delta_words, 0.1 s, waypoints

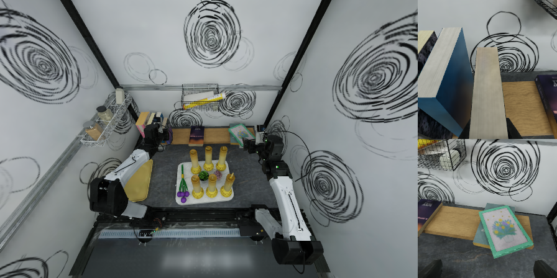R 236 538 447, -17 33 93, 98 0 18, 90. L -291 613 576, -2 38 92, 100 1 1, 27. Camera 885, 0 78 63, 100 0 0

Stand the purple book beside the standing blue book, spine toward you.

R tipaway 0 open 1 L left 10 down 15 away 30 tipnear 1 close 16
